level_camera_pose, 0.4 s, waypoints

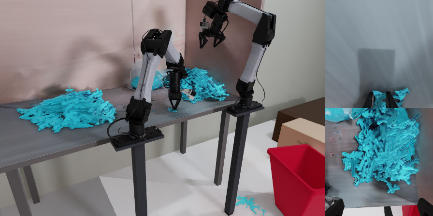R 260 193 1336, -21 90 39, 88 0 48, 95. L 66 491 1144, 1 100 -10, 5 -10 -99, 17. Camera 505, 0 40 92, 100 0 0
R565548584479590539588500548095 L516623536501600490505490401017

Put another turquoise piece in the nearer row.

L516616536503600495510495401012
